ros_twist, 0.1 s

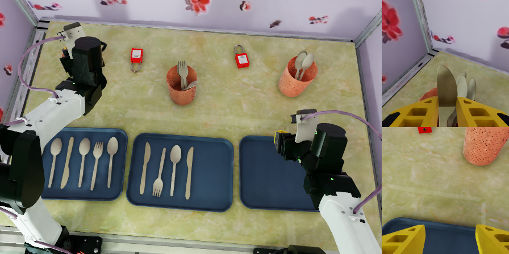R 337 -288 116, 72 12 -68, 16 -99 0, 46. L 532 329 166, 76 55 -35, 54 -83 -11, 16. Camera 57 -23 879, 34 1 -94, 7 -100 1

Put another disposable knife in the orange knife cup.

right_twist: {linear: {x: 0.000, y: 0.000, z: 0.000}, angular: {x: 0.00, y: 0.00, z: 0.00}}
right_gripper: {position: 0.047}
left_twist: {linear: {x: -0.005, y: 0.001, z: -0.026}, angular: {x: 0.01, y: 0.05, z: 0.01}}
left_gripper: {position: 0.000}
